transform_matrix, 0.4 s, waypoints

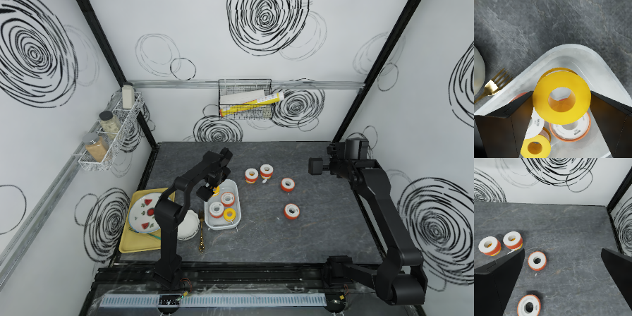R 351 -293 308, 77 4 -64, 5 -100 0, 85. L 359 164 92, 9 15 -98, 84 -54 -1, 53. Camera -123 58 896, 64 -1 -77, -1 -100 0
right matrix: 0.636 0.047 0.770 0.351 0.031 -0.999 0.036 -0.293 0.771 0.001 -0.637 0.308; gripper: 0.085
left matrix: 0.533 0.841 0.088 0.359 0.827 -0.541 0.152 0.164 0.175 -0.009 -0.984 0.092; gripper: 0.053

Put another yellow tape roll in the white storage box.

right matrix: 0.635 0.047 0.771 0.351 0.030 -0.999 0.036 -0.293 0.772 0.001 -0.635 0.308
left matrix: 0.531 0.842 0.100 0.360 0.824 -0.540 0.171 0.164 0.198 -0.008 -0.980 0.066; gripper: 0.041
